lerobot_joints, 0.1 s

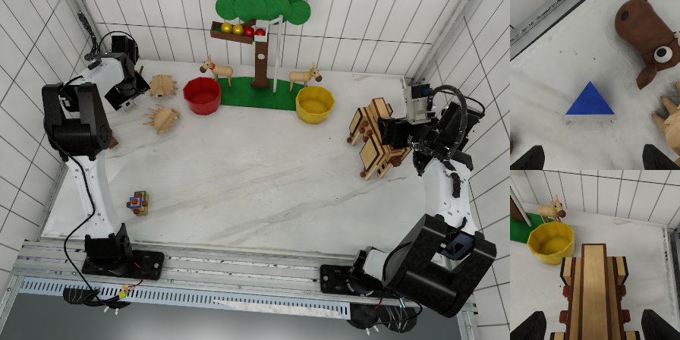R joints -23 71 50 -14 -33 -21, 369 -367 217, 84 22 -49, 25 -97 0, 75. L joints 7 126 101 -41 -19 -39, 510 417 78, 33 37 -87, 75 -66 1, 80. Camera -147 -41 847, 48 3 -88, 7 -100 1
{"right_j1.pos": -23.5, "right_j2.pos": 71.3, "right_j3.pos": 49.9, "right_j4.pos": -13.8, "right_j5.pos": -32.5, "right_j6.pos": -21.2, "right_grip.pos": 81, "left_j1.pos": 7.1, "left_j2.pos": 126.3, "left_j3.pos": 101.5, "left_j4.pos": -41.0, "left_j5.pos": -18.7, "left_j6.pos": -38.8, "left_grip.pos": 86}

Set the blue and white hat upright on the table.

{"right_j1.pos": -23.5, "right_j2.pos": 71.5, "right_j3.pos": 49.8, "right_j4.pos": -13.7, "right_j5.pos": -32.5, "right_j6.pos": -21.0, "right_grip.pos": 82, "left_j1.pos": 7.1, "left_j2.pos": 126.6, "left_j3.pos": 101.2, "left_j4.pos": -41.0, "left_j5.pos": -18.9, "left_j6.pos": -39.0, "left_grip.pos": 85}
